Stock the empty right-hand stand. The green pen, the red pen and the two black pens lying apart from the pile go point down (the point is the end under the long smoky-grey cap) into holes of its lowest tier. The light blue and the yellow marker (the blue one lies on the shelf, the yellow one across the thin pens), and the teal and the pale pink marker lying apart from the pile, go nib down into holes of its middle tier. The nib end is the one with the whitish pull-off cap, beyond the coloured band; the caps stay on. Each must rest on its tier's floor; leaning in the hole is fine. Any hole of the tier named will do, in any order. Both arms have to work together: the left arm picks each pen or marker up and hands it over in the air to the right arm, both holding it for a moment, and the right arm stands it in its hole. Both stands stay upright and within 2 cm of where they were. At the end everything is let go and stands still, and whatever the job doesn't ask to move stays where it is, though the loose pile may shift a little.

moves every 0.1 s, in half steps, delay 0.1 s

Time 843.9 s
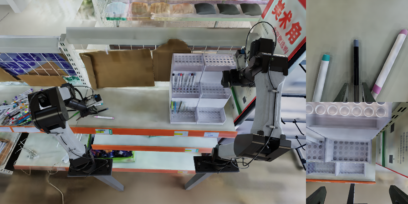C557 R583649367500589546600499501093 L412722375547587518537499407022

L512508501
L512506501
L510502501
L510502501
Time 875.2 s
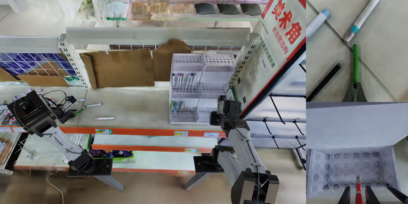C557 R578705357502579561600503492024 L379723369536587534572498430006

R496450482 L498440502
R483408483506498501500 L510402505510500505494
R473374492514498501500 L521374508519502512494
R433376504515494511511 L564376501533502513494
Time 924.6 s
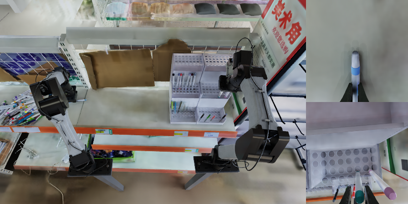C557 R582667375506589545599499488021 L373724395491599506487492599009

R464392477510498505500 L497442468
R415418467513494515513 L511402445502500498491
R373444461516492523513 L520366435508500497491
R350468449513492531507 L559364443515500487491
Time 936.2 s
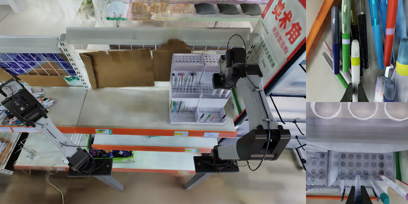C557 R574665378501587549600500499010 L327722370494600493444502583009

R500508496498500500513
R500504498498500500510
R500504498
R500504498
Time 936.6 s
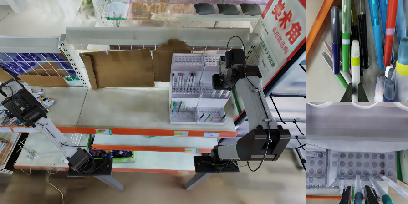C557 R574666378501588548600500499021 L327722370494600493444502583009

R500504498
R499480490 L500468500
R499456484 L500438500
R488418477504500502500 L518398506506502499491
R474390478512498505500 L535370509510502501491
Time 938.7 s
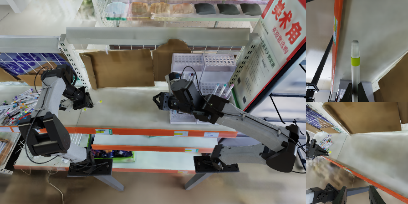C557 R497654351434552555574558534034 L423683360534594509479498598009

R402564500499498516500 L675458475505540464491
R407562506497500512500 L669458472501540464491
R422558516496502506500 L645458476501534466491
R432556522496502502500 L626458487501528470491
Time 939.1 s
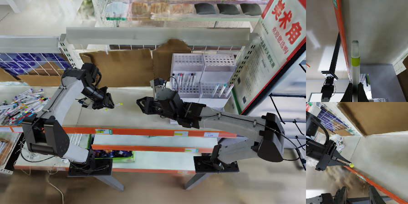C557 R480660352426541553564566539034 L450680357547588499503500600009

R446548524 L581460493502516476491
R452538524 L549464496506508482491
R466516517 L526468498507504487491
R477498510 L522470500507504489491
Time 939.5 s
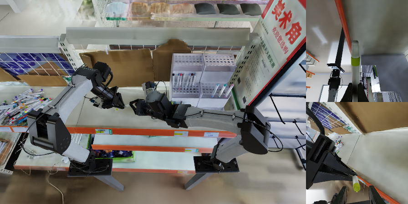C557 R472670355427543553565566538034 L460679355552585493510501599009

R483482507 L520470500507504489491
R484480505 L520470500507504489491
R484482505 L516474497507504491491
R484482505 L510482499505502492491
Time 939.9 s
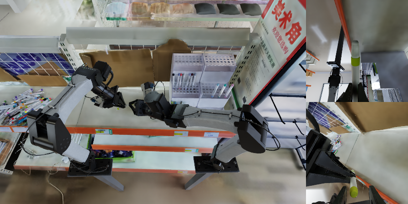C557 R471670355427543553565566538034 L462677356555583494511500599009

R490490505 L504486498504502496491
R494498503 L502490498
L500494500
hold
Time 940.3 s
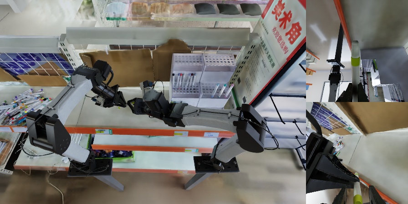C557 R470668356426542553564567537034 L463675356557582495512498599009

hold
hold
R500500500500502498467
R500500500500500498467
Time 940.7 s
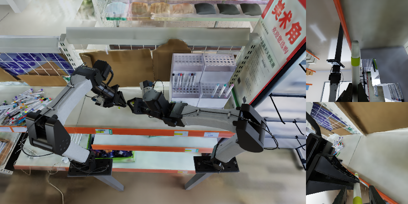C557 R469668356426541553564567537022 L463675356557582495512498599009

R502502498500500498490
R502504498500500498492
R502504500500500498492
R502504498500500498492
R502504500
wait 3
L498500500500500500515
L498500500500500500515
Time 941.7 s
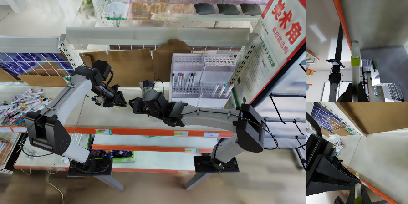C557 R469668356426541553564567537010 L463675356557582495512498599010

L498500500500500500511
hold
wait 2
R527484492499500494492 L472488502
R555470487497502488492 L443476505
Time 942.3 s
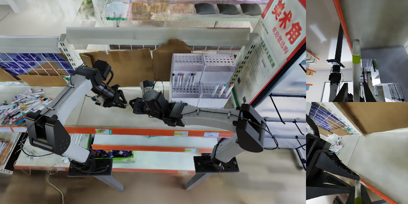C557 R470669356428544553566566536010 L463675355557582494512498599023

R594434482497506484492 L406470518524514504500
R616392482501508486492 L387472529547530508500
R632372485503510484492 L389480527557542513540
R640376486504510482492 L398482521559548519540
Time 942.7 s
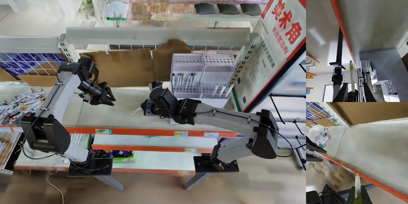C557 R487666351439561551578555530009 L448670357555584500515490598034

R642388488504510480492 L435490513541538516540
R643396492502510476492 L465498507525526512530
R646404502502510474492 L486502503511516507517
R648412511502508472492 L490502501506508504500
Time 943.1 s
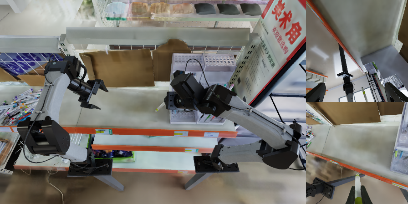C557 R513651348455573551589540522009 L438669359551586508532473591089

R646430528500506472492 L492500501
R641444540499502470492 L492500503
R625472569495496467492 L494500503
R611496588493490467492 L496502502
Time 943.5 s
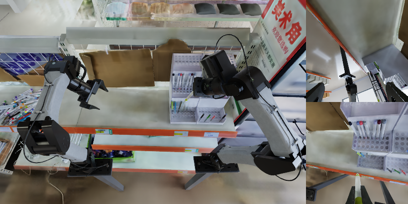C557 R541639354477581554597523508009 L438668359550586508535471589091

R594512596493486469492
R582516593492484471492
R564524578494484477492
R553532563496486482492
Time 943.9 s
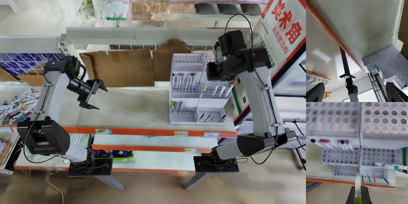C557 R560642372493587550600505504010 L437668360550586508535471589091

R529540537499488490492
R513552513498490496492
R502546494494494499492
R501520486
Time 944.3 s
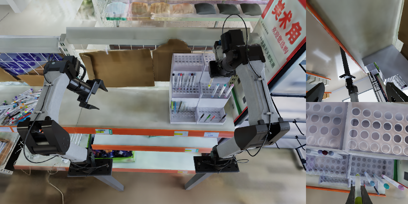C557 R565649380498588548600498509010 L437668360550586508535471589091

R499496488
R499494488
R499496488
R499496488
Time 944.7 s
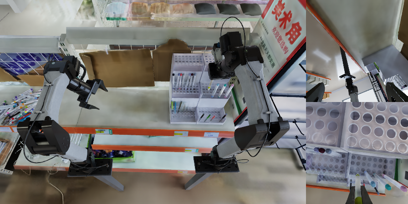C557 R565650379498588547600497509010 L437668360550586508535471589091

R499498492
R498502496
R498504498
hold
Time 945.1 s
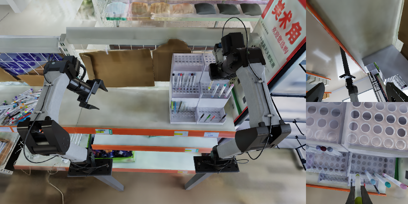C557 R565650378496588548600499509010 L437668360550586508535471589091

hold
hold
hold
R500506498
R501510494
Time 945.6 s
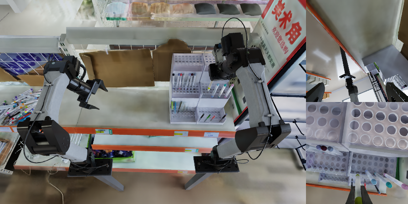C557 R565650378496588548600499510010 L437668360550586508535471589091

R501514494
R500514498
R500514500
R500516500
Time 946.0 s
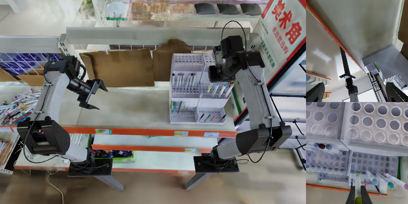C557 R565652377496588548600499510010 L437668360550586508535471589091

R500518500
R500518500
R500520502
R500520502
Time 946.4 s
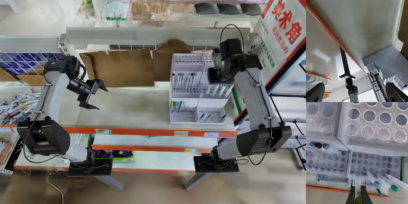C557 R565656378496588548600499510010 L437668360550586508535471589091

R500520500
R500520498
R500512498
R500506500
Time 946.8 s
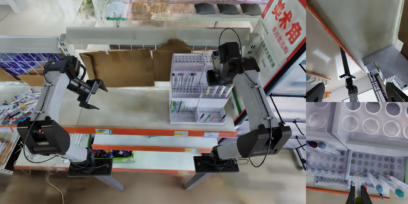C557 R565659378496588548600499510010 L437668360550586508535471589091

hold
hold
R500512500
R500526500
R500534498
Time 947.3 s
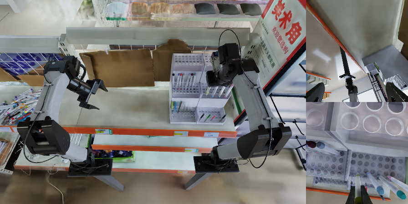C557 R565661378496588548600499510010 L437668360550586508535471589091

R500536498
R500528500
R500522500
R500512500500500500514
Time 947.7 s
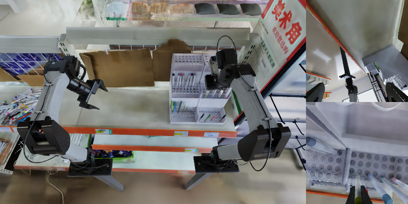C557 R565666378496588548600499510010 L437669360550586508535471589091

R500506498500500500513
R500500500500500500510
hold
hold
